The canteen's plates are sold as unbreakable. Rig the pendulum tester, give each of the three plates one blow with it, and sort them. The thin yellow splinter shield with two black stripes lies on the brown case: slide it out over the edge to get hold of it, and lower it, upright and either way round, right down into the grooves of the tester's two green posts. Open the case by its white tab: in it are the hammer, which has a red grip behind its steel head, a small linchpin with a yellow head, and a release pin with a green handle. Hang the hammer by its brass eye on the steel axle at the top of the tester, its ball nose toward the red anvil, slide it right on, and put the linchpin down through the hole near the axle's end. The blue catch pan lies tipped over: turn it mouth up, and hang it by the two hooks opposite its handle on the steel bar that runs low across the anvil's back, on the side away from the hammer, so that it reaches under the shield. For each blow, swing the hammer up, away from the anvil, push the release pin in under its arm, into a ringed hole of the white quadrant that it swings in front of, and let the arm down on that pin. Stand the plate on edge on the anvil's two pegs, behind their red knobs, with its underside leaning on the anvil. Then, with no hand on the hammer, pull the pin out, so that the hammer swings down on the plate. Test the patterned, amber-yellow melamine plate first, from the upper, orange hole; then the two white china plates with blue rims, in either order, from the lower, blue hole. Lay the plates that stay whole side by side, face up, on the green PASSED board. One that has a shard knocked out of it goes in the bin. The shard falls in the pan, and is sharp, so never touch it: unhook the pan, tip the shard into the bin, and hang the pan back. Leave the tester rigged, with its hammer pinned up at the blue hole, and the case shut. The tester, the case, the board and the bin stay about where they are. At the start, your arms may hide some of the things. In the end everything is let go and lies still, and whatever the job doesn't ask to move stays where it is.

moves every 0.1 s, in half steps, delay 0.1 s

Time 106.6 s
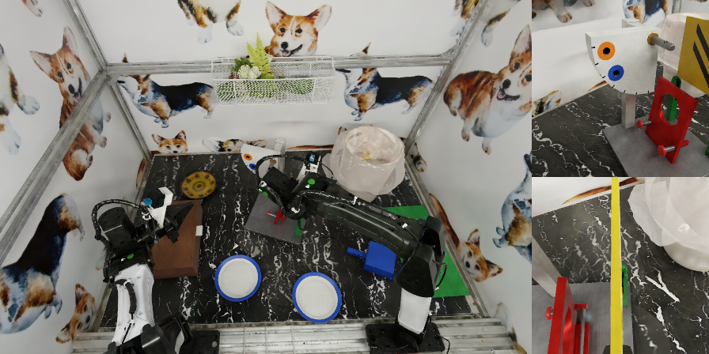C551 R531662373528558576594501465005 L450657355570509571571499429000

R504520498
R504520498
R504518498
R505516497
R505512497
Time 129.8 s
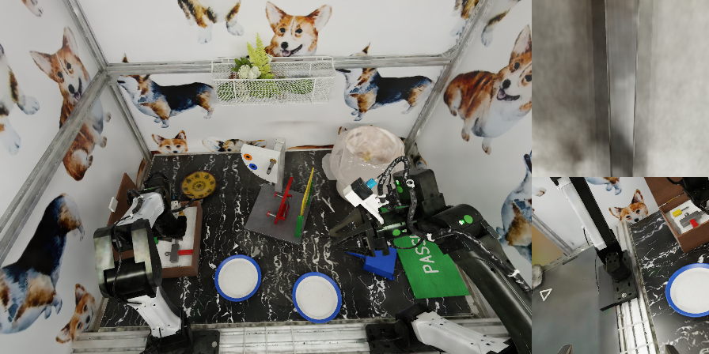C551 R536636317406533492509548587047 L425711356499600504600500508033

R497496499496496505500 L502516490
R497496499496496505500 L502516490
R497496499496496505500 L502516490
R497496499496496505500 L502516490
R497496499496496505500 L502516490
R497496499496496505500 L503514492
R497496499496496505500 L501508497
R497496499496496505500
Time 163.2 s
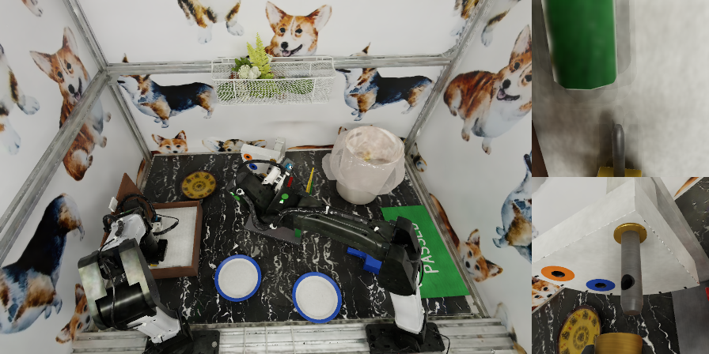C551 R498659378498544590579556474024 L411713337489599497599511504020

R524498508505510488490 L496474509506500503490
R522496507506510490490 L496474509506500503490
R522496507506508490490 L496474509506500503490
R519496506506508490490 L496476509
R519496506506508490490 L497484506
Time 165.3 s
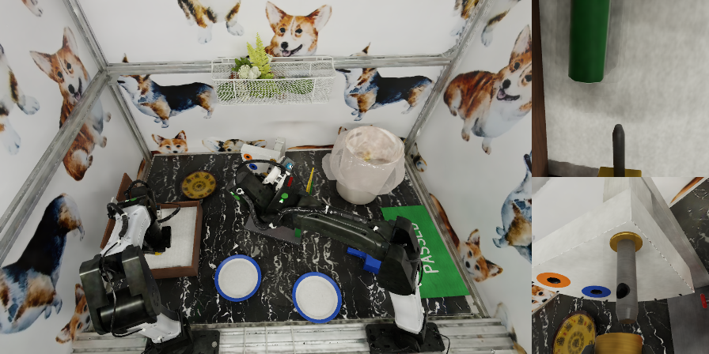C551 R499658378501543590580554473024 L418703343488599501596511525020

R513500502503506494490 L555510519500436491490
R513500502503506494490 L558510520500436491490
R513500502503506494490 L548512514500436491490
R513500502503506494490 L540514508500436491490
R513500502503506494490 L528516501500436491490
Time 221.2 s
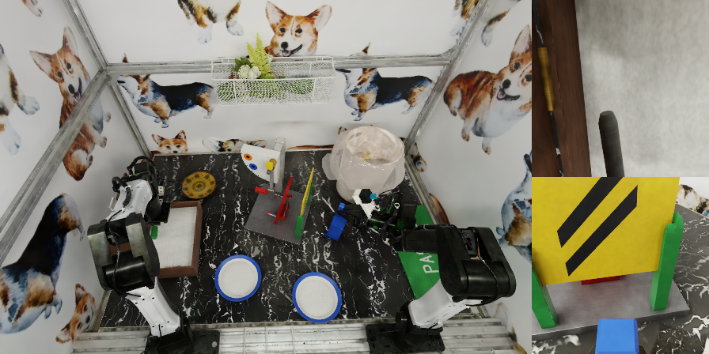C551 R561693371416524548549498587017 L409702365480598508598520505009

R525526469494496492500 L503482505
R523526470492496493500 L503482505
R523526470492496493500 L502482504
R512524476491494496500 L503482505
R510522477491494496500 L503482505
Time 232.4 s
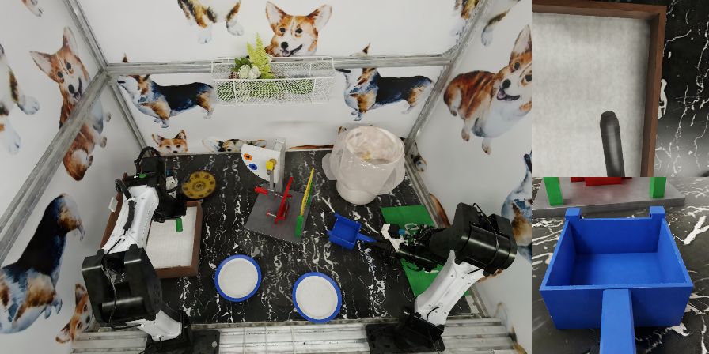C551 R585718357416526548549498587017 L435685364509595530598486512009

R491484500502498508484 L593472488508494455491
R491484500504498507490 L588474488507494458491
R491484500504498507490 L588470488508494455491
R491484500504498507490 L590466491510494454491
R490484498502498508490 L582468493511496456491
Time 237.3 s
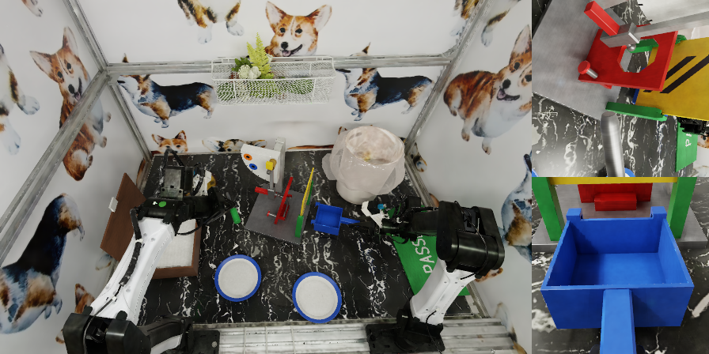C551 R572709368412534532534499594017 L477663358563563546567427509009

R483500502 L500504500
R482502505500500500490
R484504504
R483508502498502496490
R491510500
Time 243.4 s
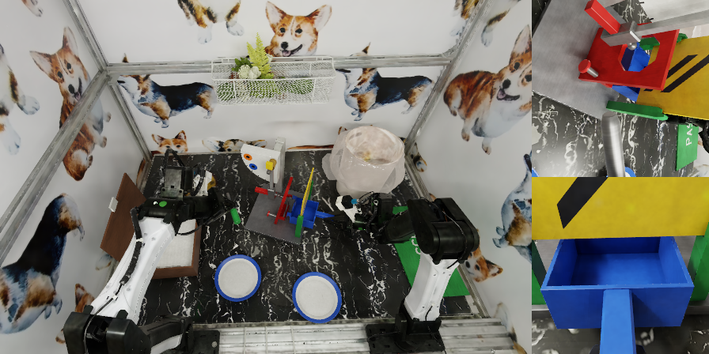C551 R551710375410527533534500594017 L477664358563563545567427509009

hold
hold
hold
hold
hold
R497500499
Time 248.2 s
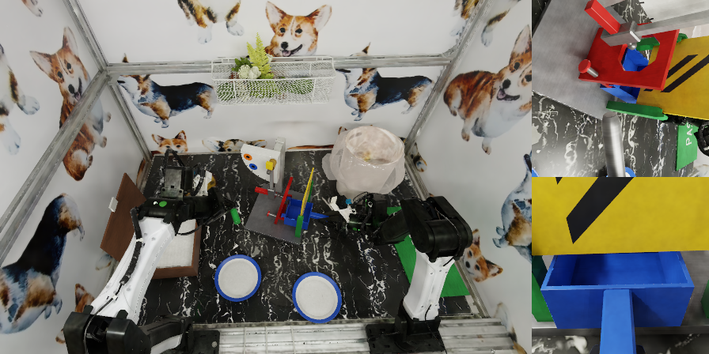C551 R546710375408526531532502595017 L477664358563563545567427509009

R499496512
R499496512
R499496512
R499498512
R499498512
R499496512
R499496512
R499496512
R499496512
R499498512
R499496512
R499496512
R499498512
R499496512
R499496512
R499496512
R499496512
R499496512
R499496512
R499496512
R499498512
R499498512
R499496512
R499496512
R499496512
R499496512
R499496512
R500496513
R501496515
R502496517
R503496519
R503498519
R503498519
R502496517
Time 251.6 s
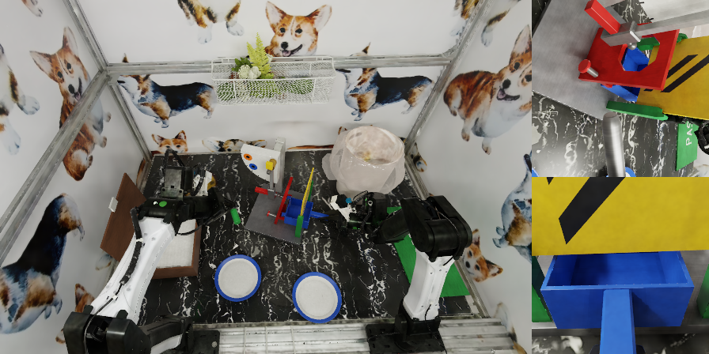C551 R547710376408526531532503595017 L477664358563563545567427509009

R500496513
R501496511
R501496511
R501496511
R500496509
R500496509
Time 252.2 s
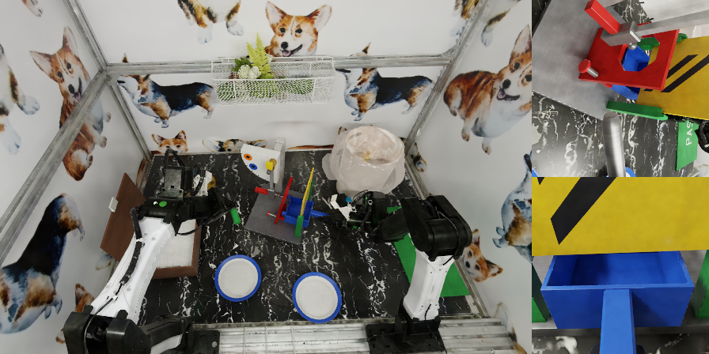C551 R547710377409527531533502594017 L477664358563563545567427509009

R499498507
R500498504
R500498504
R500498504
R500498504
R500498504
R500498504
R500498504
R500498504
R500498504
R500498504
R497498504
R496498500
R495498498
R494498497
R494498497
R494498497
R494498497
R494498497
R494498497
R494498497
R494498497
R494498497
R494498497
R494498497
R494498497
R494498497
R494498497
R494500497501500497490
R494502497
R494504497500500496490
R494506497499500494490
R494508497498500492490
R494510497497500490490
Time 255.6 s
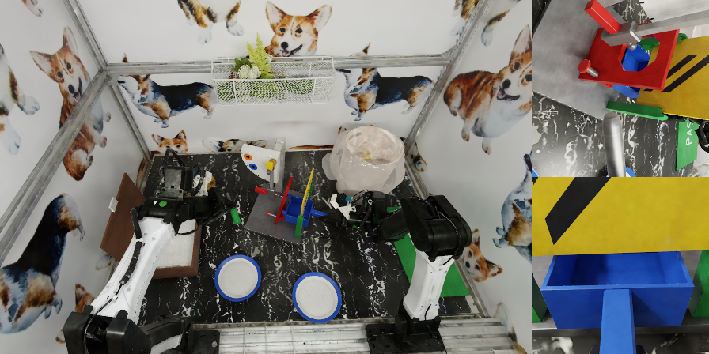C551 R547710377409527532534501594017 L477664358563563545567427509009

R494512497496500488490
R493514495494500488490
R493514495493502490490
R493512495494502492490
R493512495494502492490
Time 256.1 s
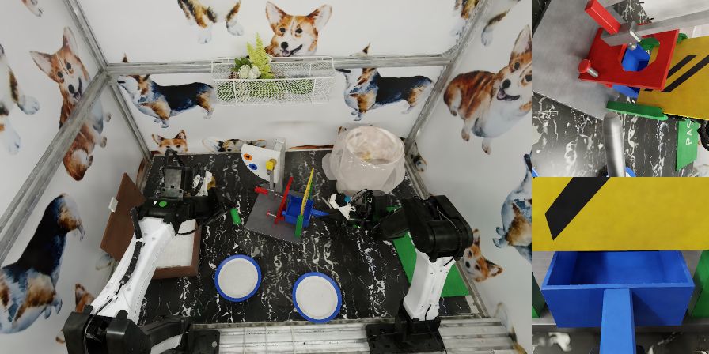C551 R547711377410529531533499595017 L477664358563563545567427509009

R493510495492502493490
R493510495492502493490
R493508495493502495490
R493508495495502494490
R493508495495502494490
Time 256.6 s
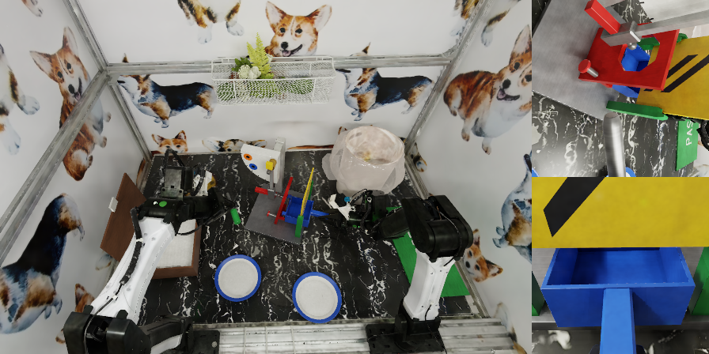C551 R547711377410530531532499595017 L477664358563563545567427509009

R493508495495502494490
R493508495493502495490
R493506495493502495490
R493506495493502495490
R493506495494502497490
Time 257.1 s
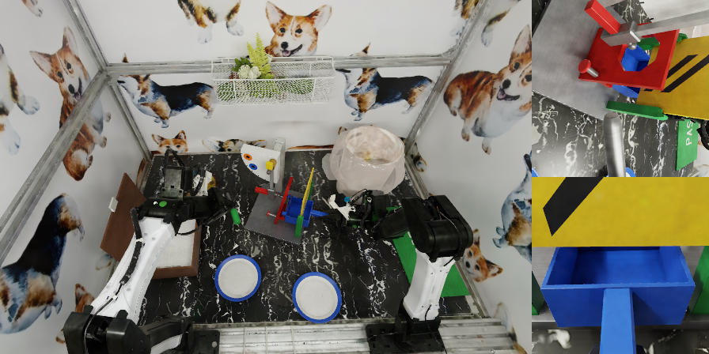C551 R547711377410530531532499595017 L477664358563563545567427509009

R493506495495502496490
R493506495495502496490
R492506493495502496490
R492506493495502496490
R493506490495502496490
R493506490495502496490
R492506488495502496490
R494506488495502496490
R493506486495502496490
R494506488495502496490
R493506486495502496490
R493506486495502496490
R493506486495502496490
R494506488495502496490
R494506488495502496490
R494506488495502496490
R493506486495502496490
R494506488495502496490
R494506488495502496490
R494506488495502496490
R494506488495502496490
R494506488495502496490
R494506488495502496490
R494506488495502496490
R494506488495502496490
R494502488495502496490
R494500488495502496490
R494498488495502496490
R494496488495502496490
R494494488
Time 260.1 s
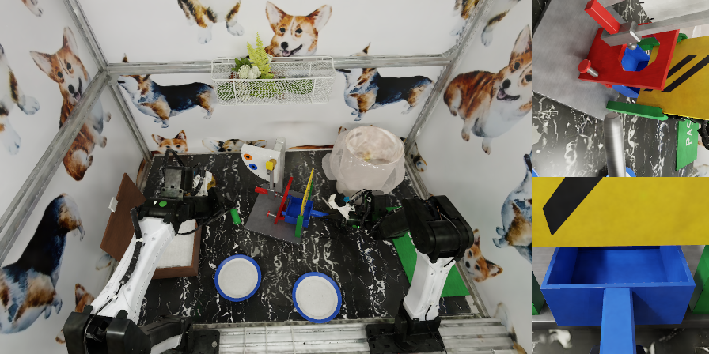C551 R547711377410531531533500594017 L477664358563563545567427509009

R494492489
R494490489
R494488489
R494490489
R495490491
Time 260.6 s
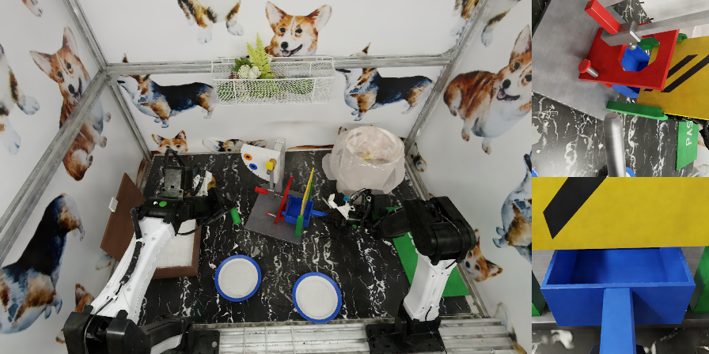C551 R547711377411533532534501594017 L477664358563563545567427509009

R495490491
R495490491
R495490491
R495492491
R495490491
R495492491
R496492493
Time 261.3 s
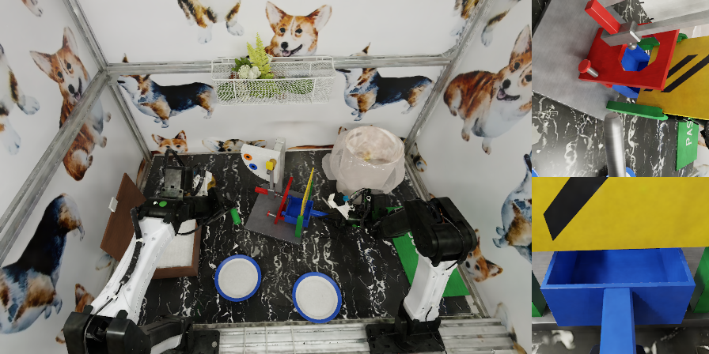C551 R547710377411533532534501594017 L477664358563563545567427509009

R496494493
R496494493
R496494493
R496494493
R496494493
R496494493
R496494493
R496494493
R495492491
R495492491
R495492491
R497494490
R496492488
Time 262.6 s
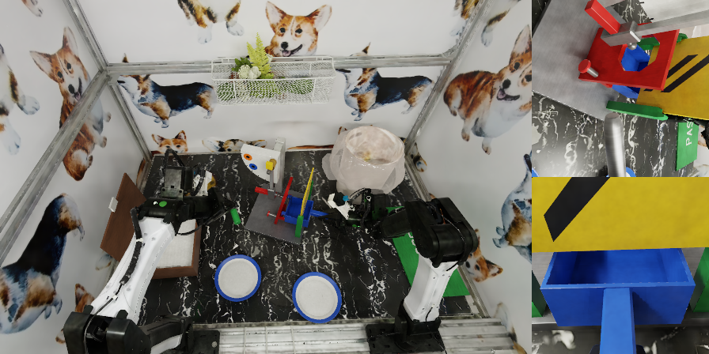C551 R547710377412534532534501594017 L477664358563563545567427509009

R496492488
R496492488
R496494488
R496494488
R497494490
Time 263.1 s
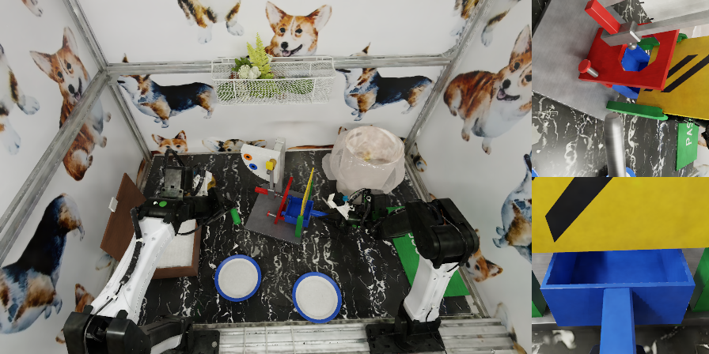C551 R547710376412535533535500594017 L477664358563563545567427509009

R497494490
R495494491
R497494490
R497494490
R495494491
R497494490
R495494491
R497494490
R497494490
R495494491
R497494490
R497494490
R495494491
R495496491500496504490
R495498491499496507490
R495500491500496509490
R496500493502496508490
R496502493503494510490
R496504493503494510490
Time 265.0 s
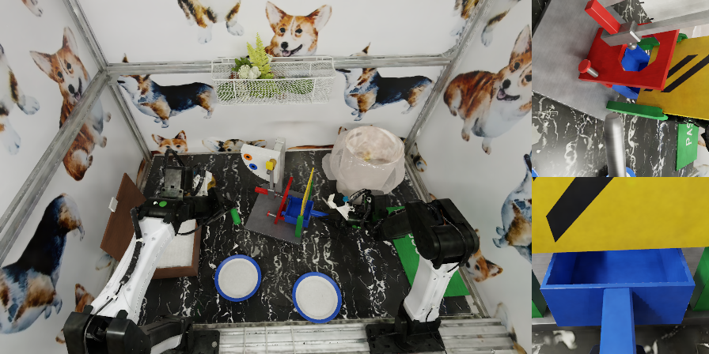C551 R547710376412534534536500593017 L477664358563563545567427509008

R496502493501494511490
R496502493500494509490
R496500493499494507490
R496500493499494507490
R496500493499494507490
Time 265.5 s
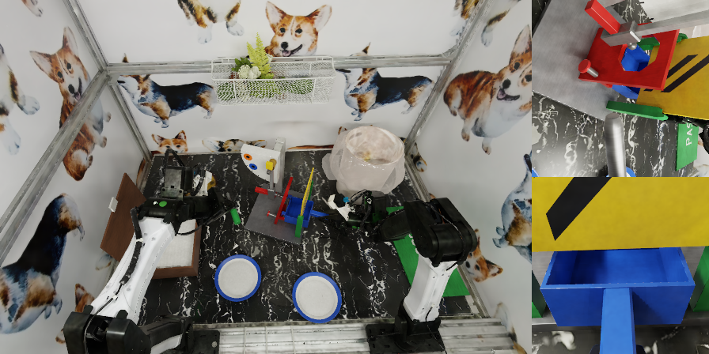C551 R547710376412533534536500593017 L477664358563563545567427509008

R496500493499494507490
R496500493499494507490
R496500493499494507490
R496498493501494506490
R496498493501494506490
R496498493500494504490
R496498493500494504490
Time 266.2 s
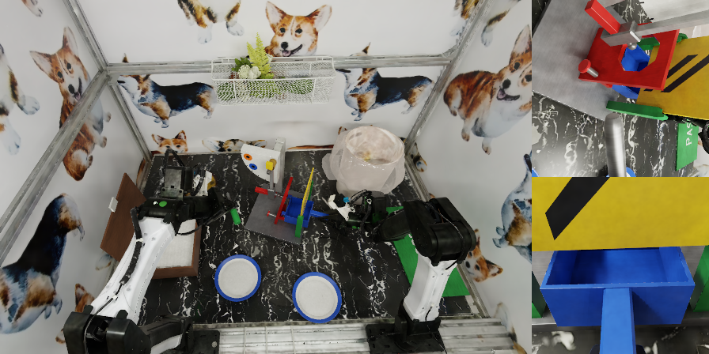C551 R547711376411532534536500593017 L477664358563563545567427509008

R496498493500494504490
R496498493500494504490
R496498493500494504490
R496498493500494504490
R496498493500494504490
R496498493500494504490
R496498493500494504490
R496498493500496504490
R496498493500496504490
R496498493
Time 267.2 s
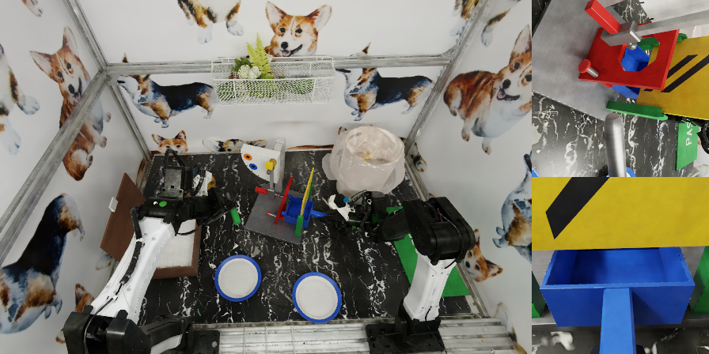C551 R547711377411531534535499594017 L477664358563563545567427509008

R496496493
R496496493
R496496493
R498496492
R498496492
R496496493
R496496493
R498496492
R498496492
R498496492
R498496492
R496496493
R498498492
R499498494
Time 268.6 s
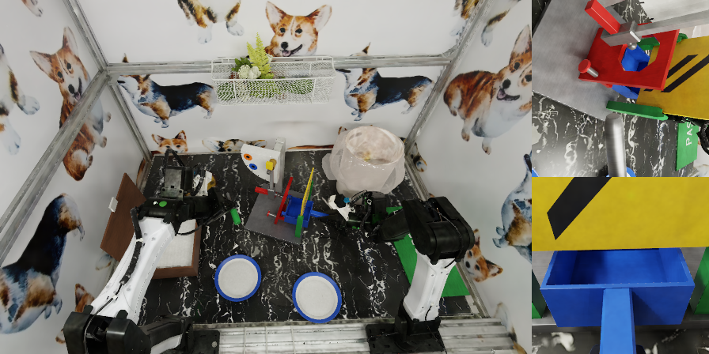C551 R547711376411530533535500594017 L477664358563563545567427509008

R497498495
R497498495
R499498494
R499498494
R497498495
R497498495497498499490
R498498496
R499498498495498496490
R499500498495498494490
R500498500495498491490
R501498502497500490490
R501502502497500490490
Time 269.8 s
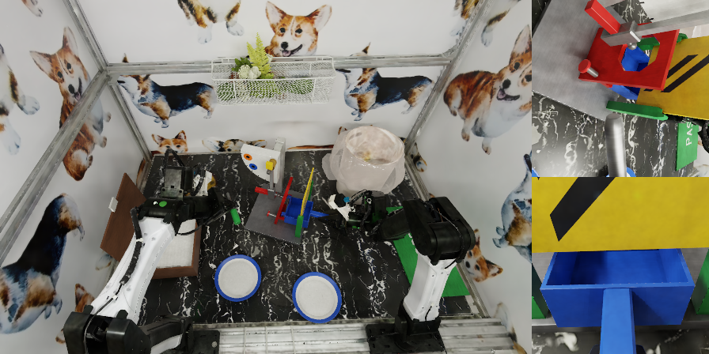C551 R547710376410531532534501594017 L477664358563563545567427509008

R501504502497500490490
R501506502497500490490
R501508502497500490490
R500510500498502492490
R500512500496502493490
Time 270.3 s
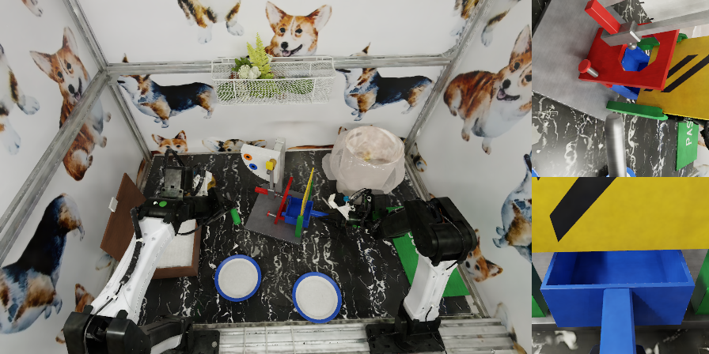C551 R547710376411532531533500594017 L477664358563563545567427509008

R500514500495502491490
R498516501495502491490
R498516501495502491490
R498516501496502493490
R498516501496502493490
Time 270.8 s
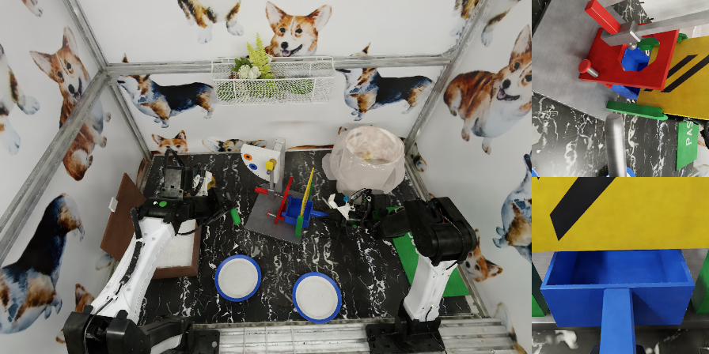C551 R547710376411532531533501594017 L477664358563563545567427509008

R498516501496502493490
R498516501496502493490
R498516501496502493490
R500514500498502492490
R500514500496502493490
R500514500496502493490
R499512503496502493490
R499512503496502493490
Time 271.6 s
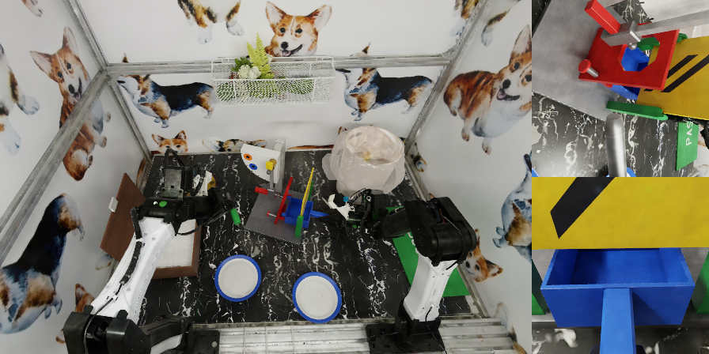C551 R547711376411533531532500595017 L477664358563563545567427509008

R499512503495502494490
R499512503495504494490
R499512503495504494490
R499512503495504496490
R499510503495504496490
R499512503495504496490
R499510503495504496490
R499512503495504496490
R499512503495504496490
R499514503495504496490
R499516503497504495490
R499518503497504495490
R499518503495504496490
R499520503497504495490
R499520503497504495490
R499520503497504495490
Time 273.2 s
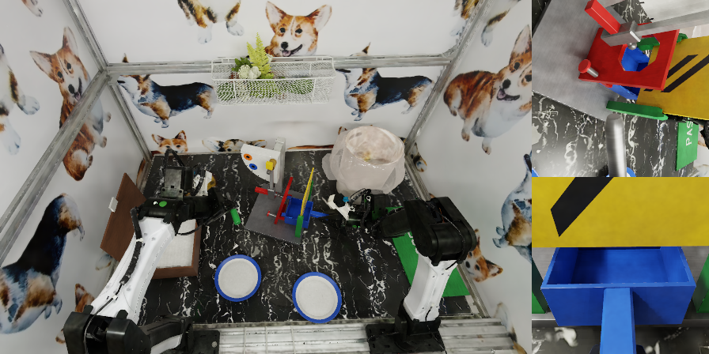C551 R547711376411533530532500595017 L477664358563563545567427509008

R499520503496504493490
R499518503496504493490
R499518503496504493490
R499518503495504494490
R499518503495504494490
R499518503495504494490
R499518503495504494490
R499518503495504494490
R499518503495504494490
R499518503495504494490
R499518503495504494490
R499518503495504494490
R499518503495504494490
R499518503495504494524
R499518503495504494524
R502518504497504495520
R517514511497510495500
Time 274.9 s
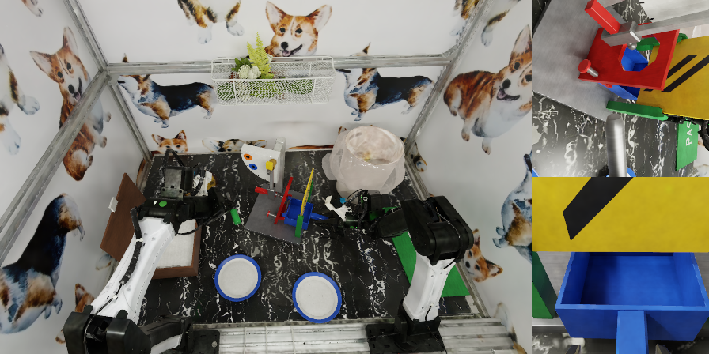C551 R544712375410534527529501596039 L477664358563563545567427509008

R522510511497510495500
R522508511500510496500
R522506511498510496500
R522506511500510496500
R522506511498510496500
R522506511498508496500
R522506511498508496500
R522506511498508496500
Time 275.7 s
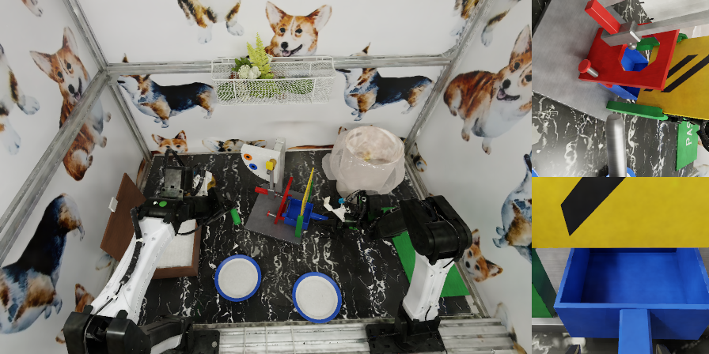C551 R544713375410535527530501596039 L477664358563563545567427509008

R522504511501508497500
R522504511501508497500
R522504511501508497500
R519504510501508497500
R519504510501508497500
R519504510501508497500
R522504511501508497500
R535498507501508497500
R546490498501508497500
R560482494501506497500
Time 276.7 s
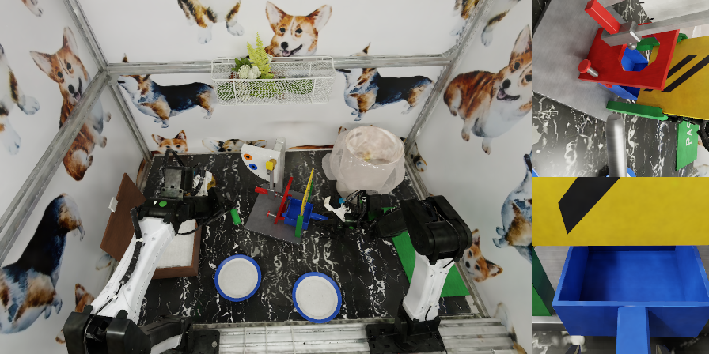C551 R546713375411536529531501595039 L477664358563563545567427509008

R563472483
R550454470500502500500
R537444458497504499500
R504432446494508501500
R481426442490512503500
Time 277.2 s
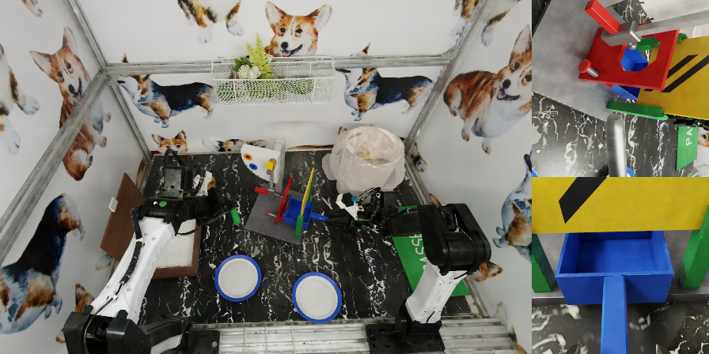C551 R554705372413536533535499594039 L477664358563563545567427509008

R468428442487520505500
R459430447482526505500
R458436450481532507500
R457436457482538509500
R458444463482540514500
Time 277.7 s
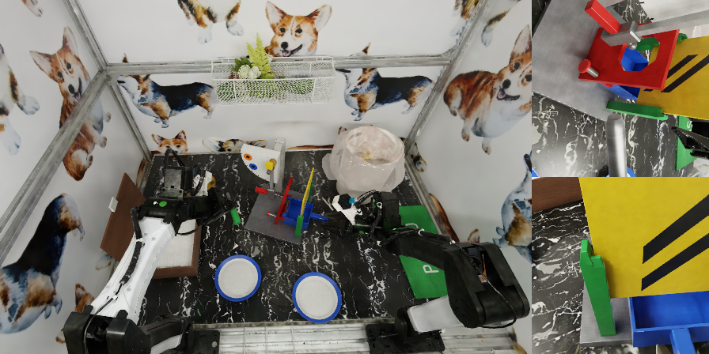C551 R543689359414535537541504591039 L477664358563563545567427509008

R462450470481542516500
R466458482482544518500
R468462487483544520500
R469464493486544521500
R472464499488544520500
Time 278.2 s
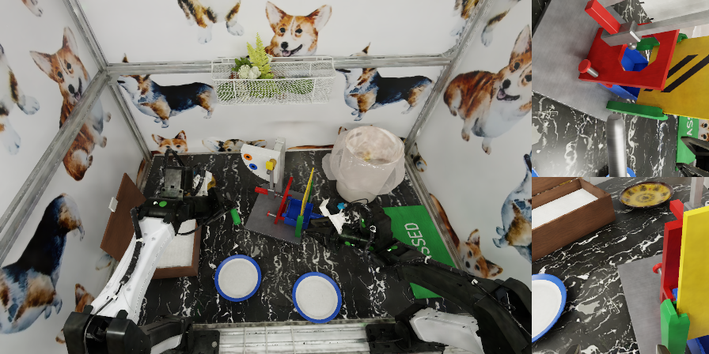C551 R530681349417532545552517584039 L477664358563563545567427509008

R471464501490544521500
R471462504491544522500
R470458507493544526500
R468452512497544529500
R464450517498544530500
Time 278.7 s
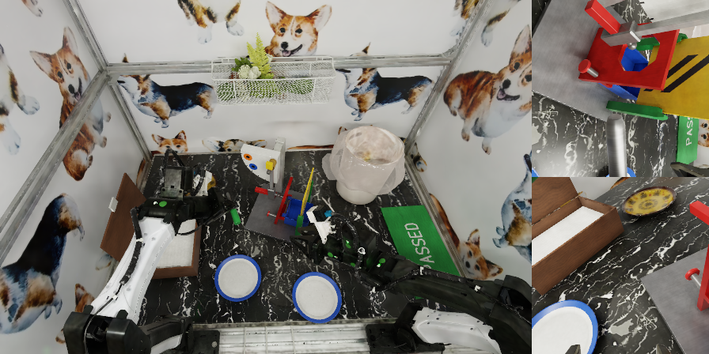C551 R519680342421530554561528574039 L477664358563563545567427509008

R459442517499544532500
R459436517500544534500
R462434518501544536500
R467438519500544534500
R472442519500542534500
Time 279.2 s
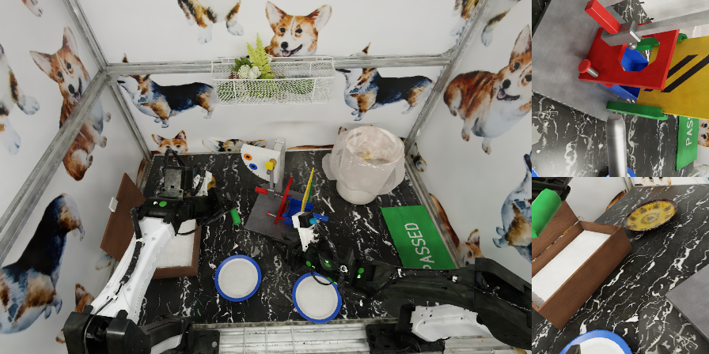C551 R506676339427525564568538563039 L477664358563563545567427509008

R473444517500540534500
R472446515500538534500
R470446511498538535500
R472448510497538533500
R487452514499532528500
